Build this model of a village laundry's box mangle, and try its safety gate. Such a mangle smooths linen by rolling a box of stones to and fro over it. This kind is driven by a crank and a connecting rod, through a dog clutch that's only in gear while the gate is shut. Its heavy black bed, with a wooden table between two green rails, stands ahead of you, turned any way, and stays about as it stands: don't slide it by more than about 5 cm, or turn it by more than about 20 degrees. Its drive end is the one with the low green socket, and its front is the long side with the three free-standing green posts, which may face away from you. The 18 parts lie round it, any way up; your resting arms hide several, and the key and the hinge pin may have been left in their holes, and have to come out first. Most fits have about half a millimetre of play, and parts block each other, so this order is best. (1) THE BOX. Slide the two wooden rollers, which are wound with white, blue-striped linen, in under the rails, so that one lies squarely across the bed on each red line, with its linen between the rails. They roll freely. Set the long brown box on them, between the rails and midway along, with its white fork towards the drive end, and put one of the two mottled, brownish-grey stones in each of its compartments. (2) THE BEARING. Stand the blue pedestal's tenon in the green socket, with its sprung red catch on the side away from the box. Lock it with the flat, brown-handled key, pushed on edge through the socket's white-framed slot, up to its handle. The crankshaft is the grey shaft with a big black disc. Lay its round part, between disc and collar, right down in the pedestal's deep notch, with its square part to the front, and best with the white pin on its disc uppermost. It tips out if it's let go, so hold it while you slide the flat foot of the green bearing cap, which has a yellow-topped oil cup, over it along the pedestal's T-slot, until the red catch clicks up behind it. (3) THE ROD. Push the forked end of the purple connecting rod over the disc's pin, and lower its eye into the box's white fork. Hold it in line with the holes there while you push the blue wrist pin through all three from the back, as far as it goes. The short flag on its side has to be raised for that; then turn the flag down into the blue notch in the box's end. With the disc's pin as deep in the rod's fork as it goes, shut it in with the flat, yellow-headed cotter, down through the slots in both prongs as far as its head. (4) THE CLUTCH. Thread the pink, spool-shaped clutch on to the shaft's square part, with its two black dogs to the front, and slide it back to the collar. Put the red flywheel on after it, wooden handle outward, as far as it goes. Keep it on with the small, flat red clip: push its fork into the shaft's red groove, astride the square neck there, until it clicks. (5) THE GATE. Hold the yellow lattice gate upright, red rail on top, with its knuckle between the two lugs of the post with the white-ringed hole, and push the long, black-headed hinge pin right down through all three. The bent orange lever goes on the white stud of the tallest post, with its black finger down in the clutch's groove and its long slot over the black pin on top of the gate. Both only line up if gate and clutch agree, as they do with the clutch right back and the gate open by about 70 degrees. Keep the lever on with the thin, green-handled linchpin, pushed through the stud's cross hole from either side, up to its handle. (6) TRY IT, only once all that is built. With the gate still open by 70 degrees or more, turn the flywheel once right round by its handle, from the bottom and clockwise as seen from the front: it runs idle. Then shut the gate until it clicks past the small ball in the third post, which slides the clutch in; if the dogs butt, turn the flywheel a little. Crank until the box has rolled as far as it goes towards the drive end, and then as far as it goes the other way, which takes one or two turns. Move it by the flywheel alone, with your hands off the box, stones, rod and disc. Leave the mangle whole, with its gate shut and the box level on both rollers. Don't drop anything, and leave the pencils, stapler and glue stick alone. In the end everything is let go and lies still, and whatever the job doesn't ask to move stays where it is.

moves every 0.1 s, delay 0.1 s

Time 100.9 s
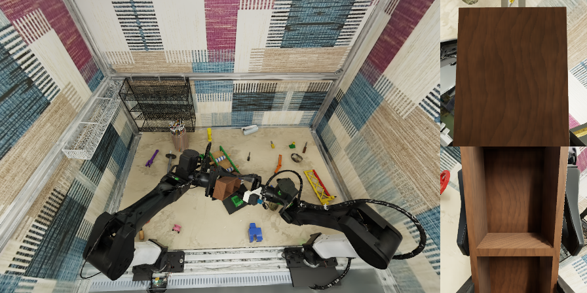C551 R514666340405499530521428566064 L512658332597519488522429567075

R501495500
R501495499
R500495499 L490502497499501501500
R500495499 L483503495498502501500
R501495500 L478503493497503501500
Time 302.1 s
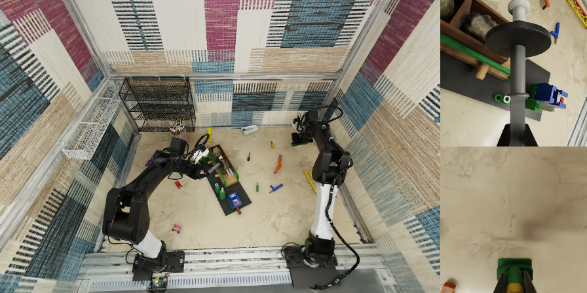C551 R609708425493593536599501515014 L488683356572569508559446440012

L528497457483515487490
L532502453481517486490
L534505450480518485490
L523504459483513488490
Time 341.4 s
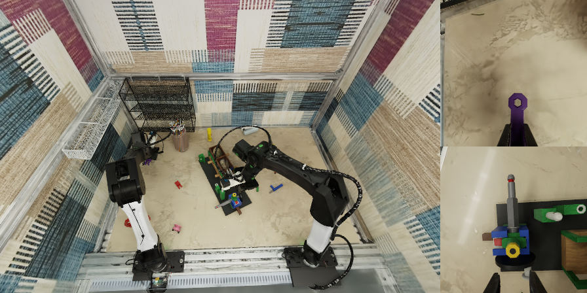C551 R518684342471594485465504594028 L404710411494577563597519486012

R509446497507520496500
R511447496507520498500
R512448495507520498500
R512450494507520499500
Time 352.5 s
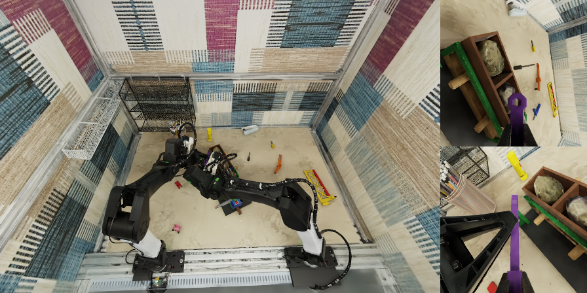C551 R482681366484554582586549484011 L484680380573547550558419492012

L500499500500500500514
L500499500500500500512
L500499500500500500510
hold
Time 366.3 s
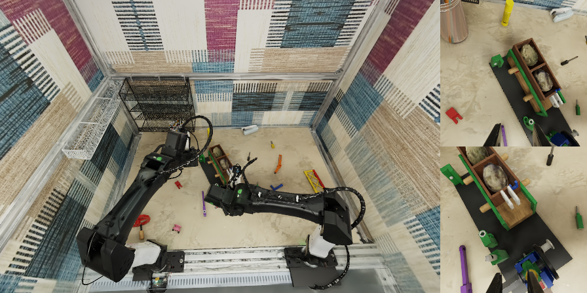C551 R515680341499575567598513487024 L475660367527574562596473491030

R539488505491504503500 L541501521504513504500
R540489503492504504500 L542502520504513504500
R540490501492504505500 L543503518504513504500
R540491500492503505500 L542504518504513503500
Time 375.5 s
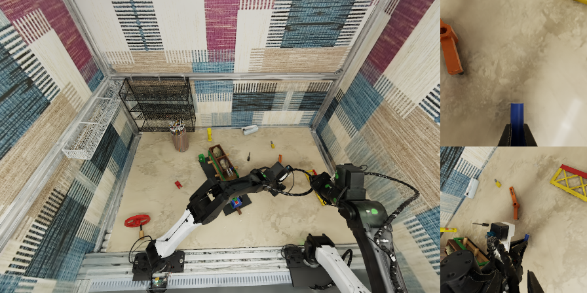C551 R589659338496568573566557450024 L571709358552580531554497416011

L500504499
L500508498
L500508498
L500508498
L500508498
L500508498
L500508499
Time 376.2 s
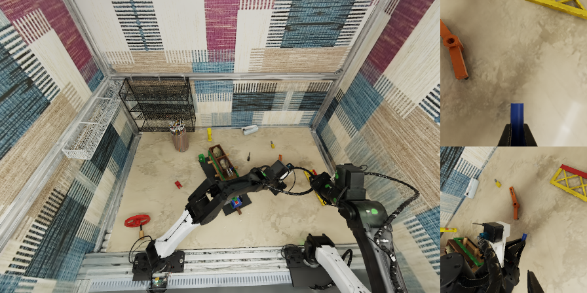C551 R589659338496568573566557450024 L571708358553579531554497416011

L499507500
L499507500
L499507500
L490499504503505504490
L480490507507511506490
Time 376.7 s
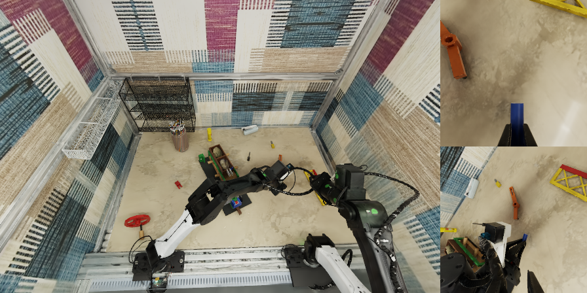C551 R589659338496568573566557450024 L571709358552580530553497415011

L469479509512515509490
L461464512515518509490
L459443514517519506490
L460431515519520503490
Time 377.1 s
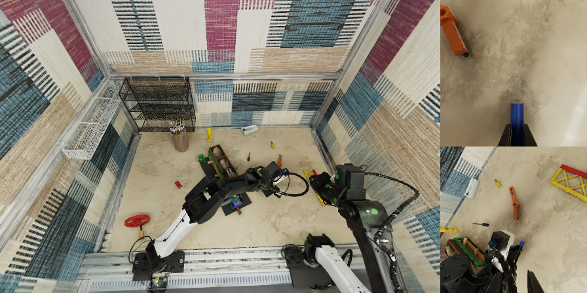C551 R589659338496568573566557450024 L560711359545584529540510409011

L459434510519520504490
L457444506517520505490
L462457502514518506490
L468466500512515505490
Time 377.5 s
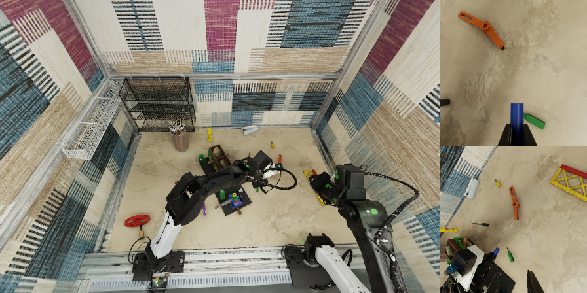C551 R589659338496568573566557450024 L547696362546582534524525406011

L475471499509512503490
L480474498508510502490
L486475499506508500490
L488475500505506499490
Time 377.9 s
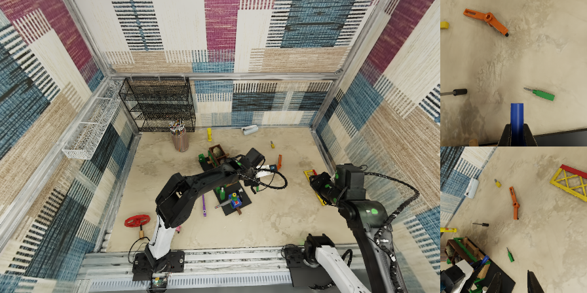C551 R589659338496568573566557450024 L540693362544583535514532406011

L489476500504504498490
L489476499504503497490
L488476499504503497490
L489475500504503497490
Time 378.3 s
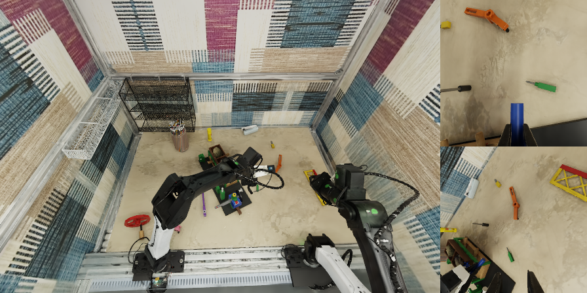C551 R589659338496568573566557450024 L537692361544583535512534407011

L490474501504502497490
L492476501503502496490
L494479500503502497490
L495481499502502497490
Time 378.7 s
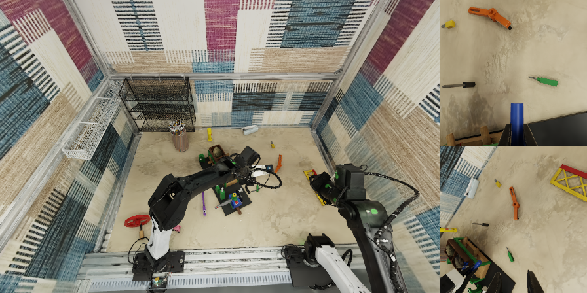C551 R589659338496568573566557450024 L535690362544582536511535407011

L496481499502502497490
L497481499502502496490
L497481500502502496490
L498482500502501496490
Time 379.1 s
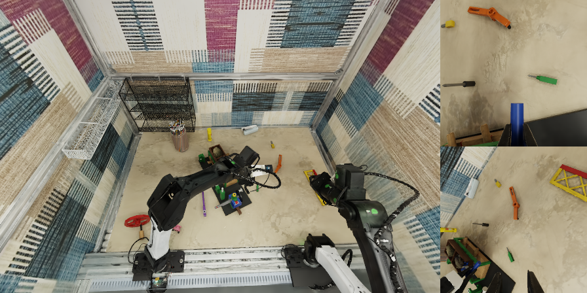C551 R589659338496568573566557450024 L535688361545582536511535407011

L499487501502501497490
L500496500
L501502500
L501504500
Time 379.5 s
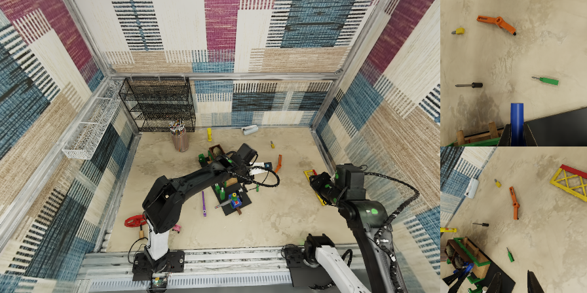C551 R589659338496568573566557450024 L534685361547580537511536407011

L501502501
L501501501
L501501502
L502501502
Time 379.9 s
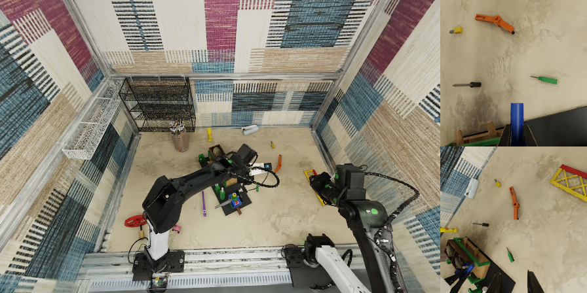C551 R589659338496568573566557450024 L534685361547580537510536407011

L501501502
L501501501
hold
hold
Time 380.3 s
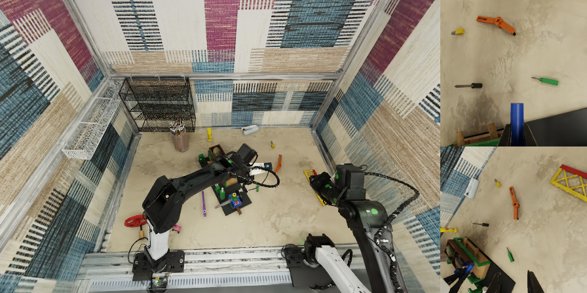C551 R589659338496568573566557450024 L535685362548580537511537408011

hold
R494495501501493498511
R489489502502485496511
R484482503504478494507
R482479504505474492500
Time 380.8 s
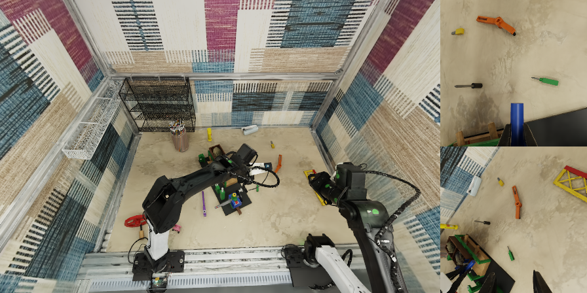C551 R588656338492566575571556457035 L535685362548580537511537408011

R481479505506473491500
R481479504507472491500
R482477505508473491500
R483476505510473490500
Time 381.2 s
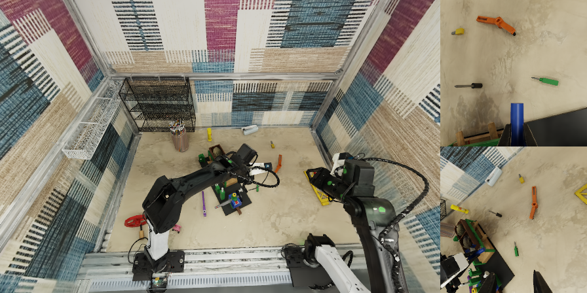C551 R585649340481562576583552479035 L535685362548580537511537408011

R482478507511473490500
R482480509513474490500
R483483512514474489500
R484484516517475489500
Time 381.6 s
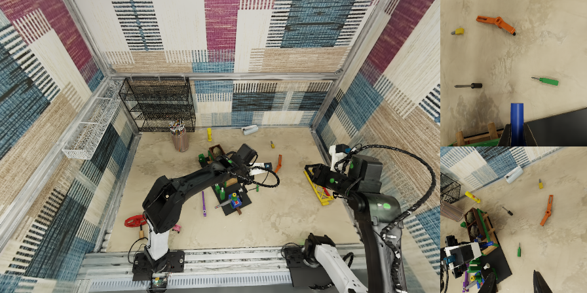C551 R581643342469557576589545503035 L535685362548580537511537408011

R485487520519476489500
R485491522520476489500
R485501523519476488500
R486508523518477488500
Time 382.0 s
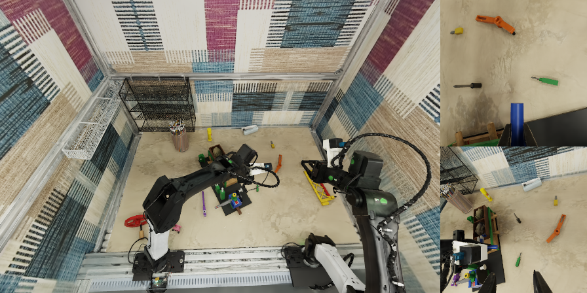C551 R578641348459548577590533527035 L535685362548580537510537407011

R486511522519477488500
R487511520520477489500
R487511517521478489500
R487511515521478489500
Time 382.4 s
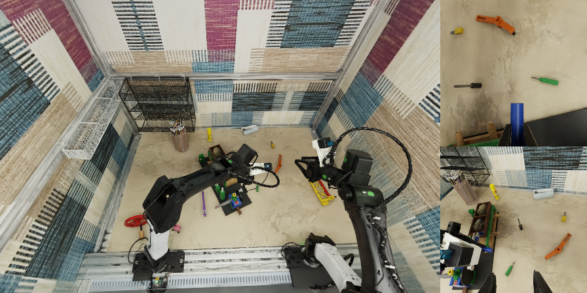C551 R575647354449543575586518548035 L535685362548580537510537407011

R486512511522478489500
R487512509522479489500
R487514506523479489500
R487514505523479490500
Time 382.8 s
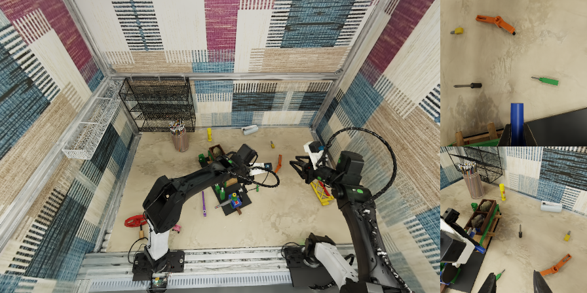C551 R572652357440536571577500564035 L535685362547580537511537408011

R487515502523480490500
R488515500523480490500
R488515497524481490500
R488515495525481490500
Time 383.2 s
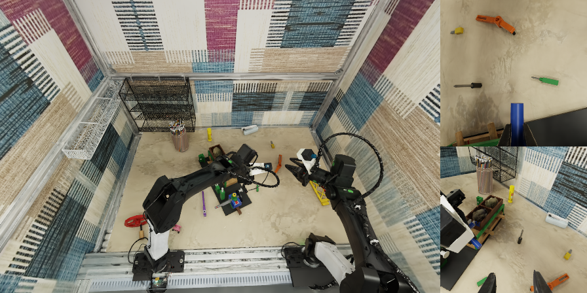C551 R570659358432530567564481574035 L535685362547580537511537408011

R488514494525481491500
R488515493525481491500
R488514494525482491500
R487513493526482491500
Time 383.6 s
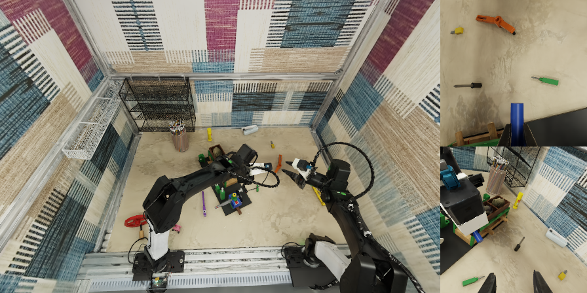C551 R567664357424523561549460577035 L535685362547580537511537408011

R486512496526483492500
R486512498526483492500
R486512501526484492500
R485511502527484492500
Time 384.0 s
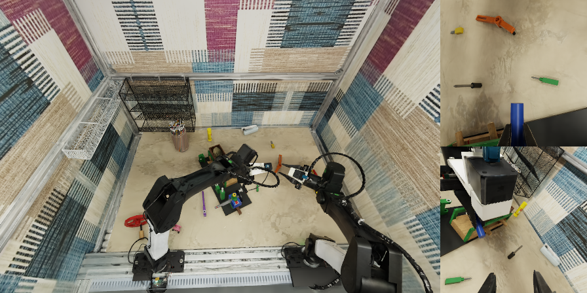C551 R564669359418517555536440572035 L535685362547580537511537408011

R484511502527484492500
R483512501527484493500
R483514499527485493500
R482516497527485493500
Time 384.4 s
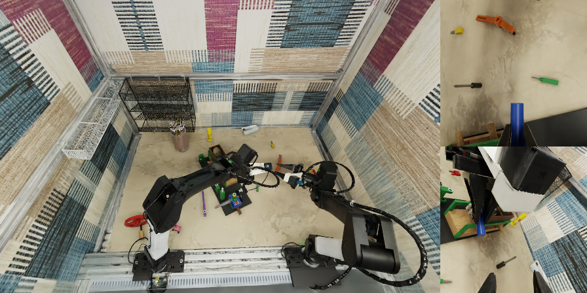C551 R560673362413512547522423560035 L535685362547580537511537408011

R481517496526486494500
R482516495524487495500
R485513494519490496500
R488510492513492498500
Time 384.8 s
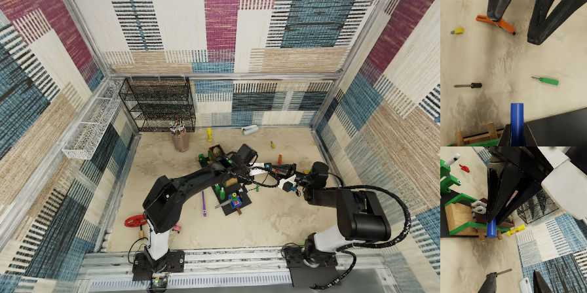C551 R556678363409508540512412546035 L535685362547580537511537408011

R489509491508494499500
R490512491503495499500
R490514491500495499500
R492514492498496500500
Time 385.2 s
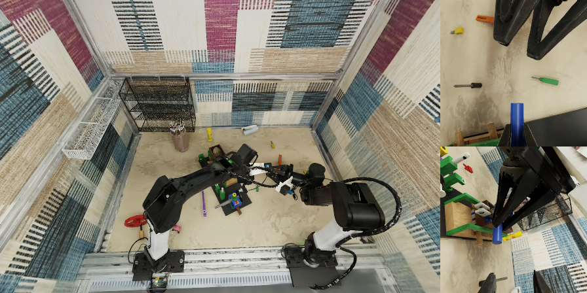C551 R553680362407506537509407537035 L535685362547580537511537408011

R492515493497496500500
R492516493496496500500
R493513493497497500500
R495511494497497500500
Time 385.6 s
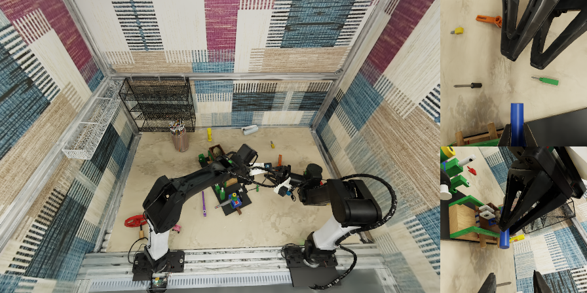C551 R551682362406506534508408538035 L535685362547580537511537408011

R497509494497498500500
R498508494497498500500
R498508495497498500500
R498508494497498500500
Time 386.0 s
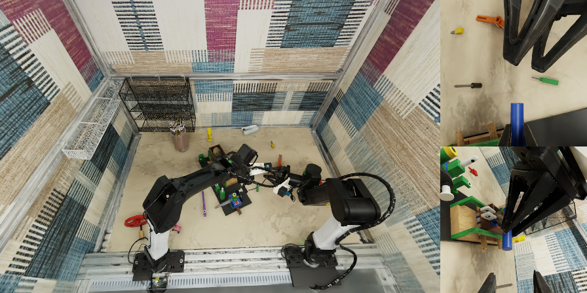C551 R551682362406506534507407537035 L535685362547580537511537408011

R498507495497498500500
R498505495497499500500
R499503496
R500503498
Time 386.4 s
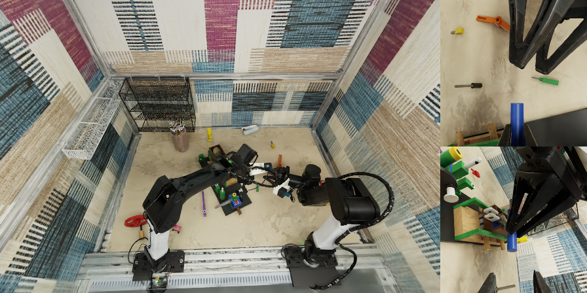C551 R550684361406507533507408539035 L535685362547580537511537408011

hold
hold
hold
hold
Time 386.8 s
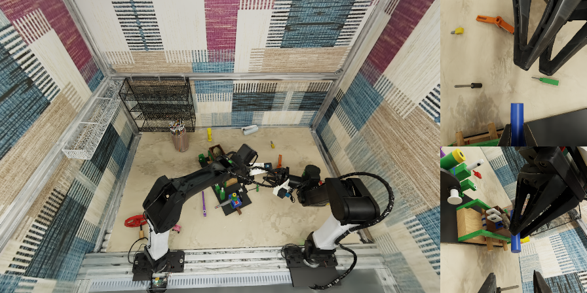C551 R550684360406507533507409540035 L535685362547580537511537408011

hold
hold
R494501504500502498500
R489504508499504496500
R484501511500504496500
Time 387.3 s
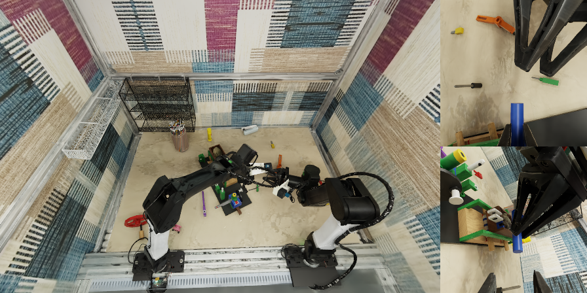C551 R548686360406509532506410542035 L535685362547580537511537408011

R484496513502504497500
R490493513503504498500
R492493512504504499500
R493493511504503499500
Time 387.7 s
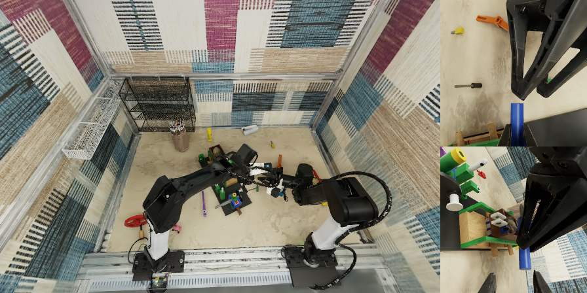C551 R544687361406512533504410543035 L535685362547580537511537408011

R492492510504503500500
R494492510504502500500
R494494509503502500500
R493495509
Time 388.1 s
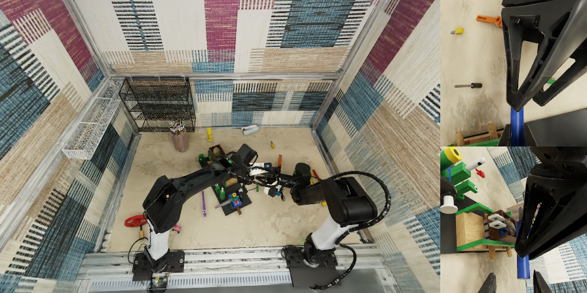C551 R542686362406512533503409541035 L535685362547580537511537408011

R491497508502501500500
R494497507
R497496508
R500495508
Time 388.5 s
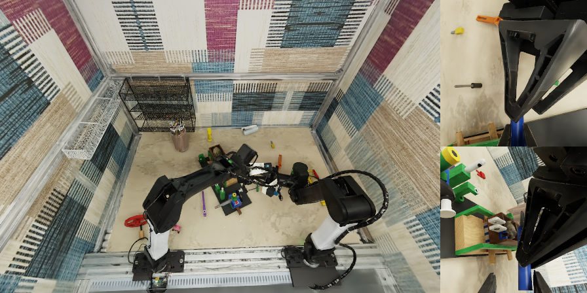C551 R540686362406512532502409541035 L535685362547580537511537408011

R500495507
R500495507
R500495507
R500496506
R500497504
R500498502
